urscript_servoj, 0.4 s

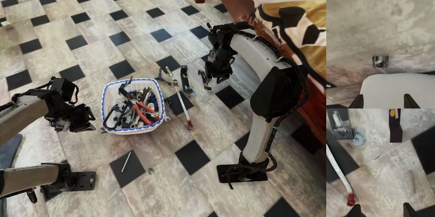R joints 13 117 112 -86 0 13, 376 -263 157, -2 0 -100, 0 -100 0, 46. L joints -6 76 46 -54 19 -108, 218 272 82, 8 -33 -94, 98 20 1, 45. Camera -80 1 715, 50 -5 -87, -5 -100 3
servoj([0.2250, 2.0449, 1.9584, -1.5020, -0.0068, 0.2221]) # right
rq_move(131) # right
servoj([-0.1004, 1.3256, 0.8079, -0.9388, 0.3280, -1.8905]) # left
rq_move(133) # left

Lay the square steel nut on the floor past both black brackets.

servoj([0.2250, 2.0449, 1.9600, -1.5004, -0.0068, 0.2221]) # right
rq_move(130) # right
servoj([-0.1005, 1.3288, 0.8095, -0.9602, 0.3280, -1.8876]) # left
